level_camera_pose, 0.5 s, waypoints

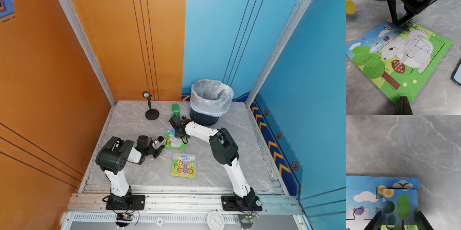R 64 868 535, 7 91 40, 99 -3 -10, 40. L -70 880 448, 71 51 48, 55 2 -83, 0. Camera 897, 0 77 64, 100 1 0
R516717384507591540599497490040 L483720362571551548555502417000

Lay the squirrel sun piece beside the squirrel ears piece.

R514717384505591542599500489036 L481723360569556546557498418000
